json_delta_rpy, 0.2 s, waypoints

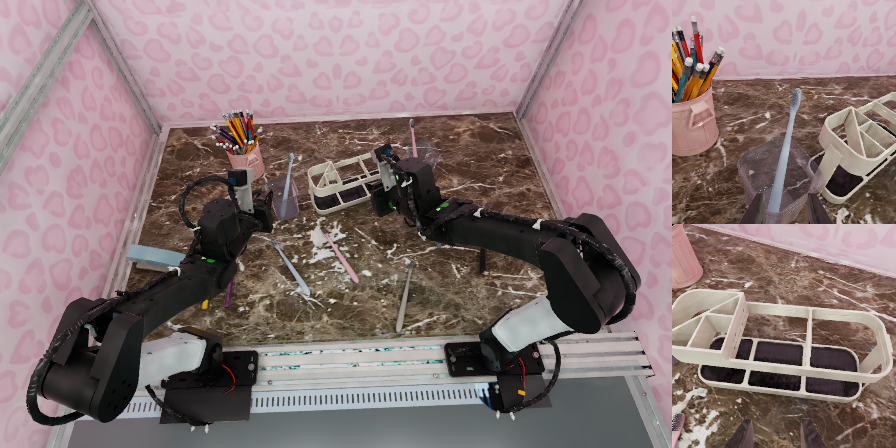R 367 -76 153, 78 38 -50, 45 -89 1, 26. L 341 182 169, 92 -32 -24, -29 -95 15, 23. Camera -176 21 847, 53 0 -85, -4 -100 -2

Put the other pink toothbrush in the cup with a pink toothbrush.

{"right": {"position": {"x": -35.2, "y": 48.6, "z": -28.2}, "rotation": {"roll": -6.9, "pitch": 13.2, "yaw": -2.6}, "grip": 0.34}, "left": {"position": {"x": -34.7, "y": 20.5, "z": -29.1}, "rotation": {"roll": 2.2, "pitch": 13.6, "yaw": 9.9}, "grip": 0.31}}
